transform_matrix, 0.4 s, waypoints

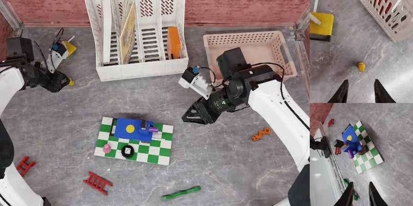R 288 -91 166, -9 68 -72, 69 -48 -54, 25. L 460 329 67, 43 -25 -87, -50 -87 0, 42. Camera 12 -6 847, 42 1 -91, 2 -100 -1
right matrix: 0.716 0.693 -0.087 0.288 0.548 -0.481 0.684 -0.091 0.432 -0.538 -0.724 0.166; gripper: 0.025
left matrix: 0.754 -0.497 0.429 0.460 -0.432 -0.868 -0.247 0.329 0.495 0.001 -0.869 0.067; gripper: 0.042

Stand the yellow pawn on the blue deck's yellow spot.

left matrix: 0.751 -0.489 0.443 0.471 -0.425 -0.872 -0.242 0.324 0.505 -0.007 -0.863 0.049; gripper: 0.041
